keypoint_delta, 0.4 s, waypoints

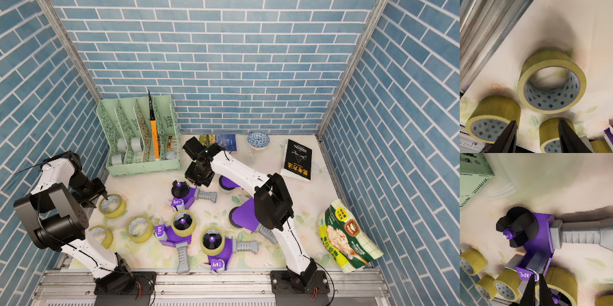R -137 753 464, -37 92 12, 87 39 -31, 5. L -508 779 387, 7 100 -4, 70 -3 71, 44. Camera 880, 1 77 64, 100 -1 0

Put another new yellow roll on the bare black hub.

R500500500504502498496499501 L491505488495502501474498511
